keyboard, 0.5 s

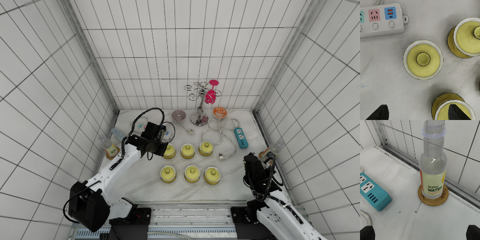R 426 741 330, 64 39 66, 70 7 -71, 91. L -119 711 399, 20 88 43, 91 1 -43, 61. Camera 896, -1 77 64, 100 1 0

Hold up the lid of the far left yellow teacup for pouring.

L> a19 r2 s31
